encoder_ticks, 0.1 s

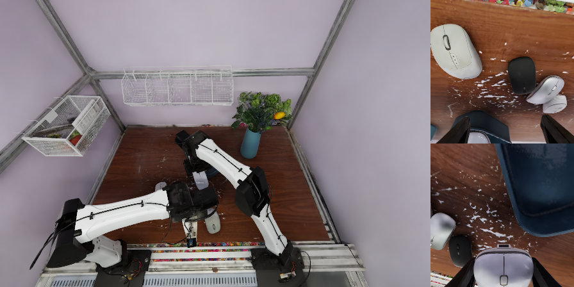R joints 45 129 128 -83 0 22, 325 18 134, 8 5 -100, 38 -92 -2, 55. L joints -68 94 78 -70 -15 104, 151 37 129, 24 4 -97, -13 99 1, 79. Camera -46 -59 798, 63 0 -78, -1 -100 0
2559,3516,3506,1101,2053,2300,55,1269,3117,2931,1247,1879,3232,79

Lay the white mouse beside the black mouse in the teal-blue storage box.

2549,3588,3620,1067,2121,2134,36,1295,3084,2859,1279,1902,3218,80
